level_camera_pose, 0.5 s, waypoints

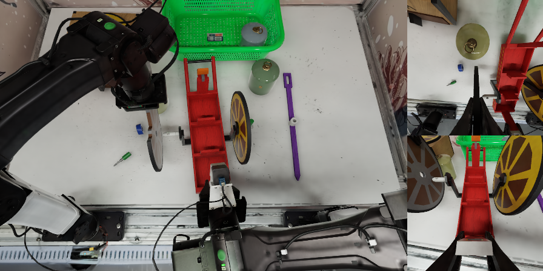R 26 592 91, -11 61 78, 99 4 11, 32. L -130 530 267, -1 100 8, 99 0 12, 8. Camera 700, 0 94 34, 100 0 0
R507648273489561578599504511032 L468632317499600508599500512008

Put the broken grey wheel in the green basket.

R507648273489562578599503512000 L457596313514592537587471539000
